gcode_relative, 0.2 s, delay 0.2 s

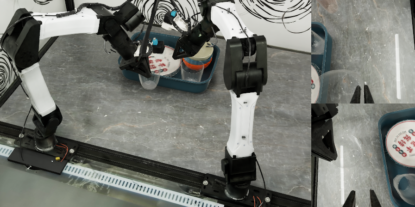R 305 -33 230, -5 60 -80, 98 -10 -14, 18. L 234 45 187, 8 -58 -81, -100 -3 -7, 6. Camera -765 -302 1089, 68 22 -70, 31 -95 0

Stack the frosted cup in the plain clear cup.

T1 G91 G1 X0.0 Y0.0 Z0.0 A0.0 B0.0 C0.0 S18.9
T2 G91 G1 X-1.8 Y-13.4 Z-0.6 A0.1 B-0.1 C0.0 S1.2
